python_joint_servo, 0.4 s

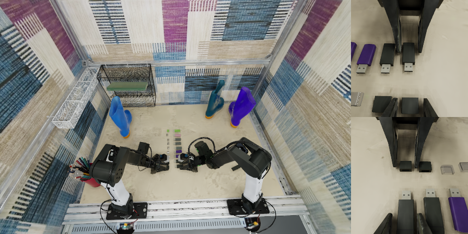R joints 39 108 37 25 -40 -34, 224 17 13, -1 83 -55, 100 0 -1, 29. L joints -14 100 30 -1 55 65, 223 108 13, -2 -84 -54, -100 0 4, 29. Camera -120 53 896, 64 -1 -77, -3 -100 -1
right.servo_j([0.677, 1.890, 0.647, 0.436, -0.703, -0.602])
right.gripper.move(0.029)
left.servo_j([-0.246, 1.749, 0.531, -0.015, 0.959, 1.138])
left.gripper.move(0.029)

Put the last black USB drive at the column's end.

right.servo_j([0.647, 1.696, 0.672, 0.192, -0.713, -0.623])
left.servo_j([-0.220, 1.563, 0.607, -0.292, 0.951, 1.185])
